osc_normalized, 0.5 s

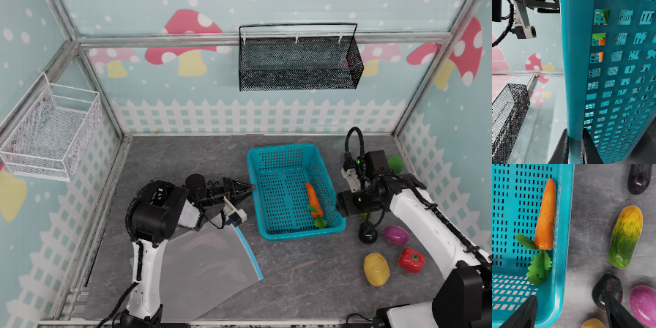R 319 -252 145, 37 8 -93, 21 -98 0, 66. L 406 34 102, 23 -97 0, -1 0 -100, 12. Camera -121 48 887, 63 0 -78, 0 -100 0

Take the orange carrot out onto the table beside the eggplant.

[0.189, 0.341, 0.000, -0.225, 0.189, -0.074, -0.18, 0.000, 0.000, 0.000, 0.000, 0.000, 0.000, 0.95]
